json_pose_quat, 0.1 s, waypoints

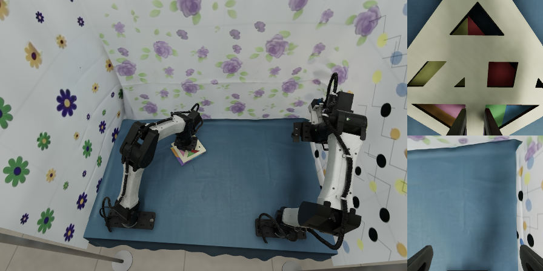R 269 -357 314, 45 0 -89, -2 -100 -1, 94. L 347 108 24, 1 -1 -100, -16 -99 1, 19. Camera -185 -10 967, 55 4 -83, 6 -100 0
{"right": {"position": [0.269, -0.357, 0.314], "rotation": [0.003, -0.973, 0.009, -0.232], "gripper": 0.094}, "left": {"position": [0.347, 0.108, 0.024], "rotation": [0.005, 0.997, -0.080, 0.003], "gripper": 0.019}}

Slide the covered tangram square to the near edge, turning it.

{"left": {"position": [0.335, 0.112, 0.025], "rotation": [0.002, 0.996, -0.084, -0.022], "gripper": 0.018}}
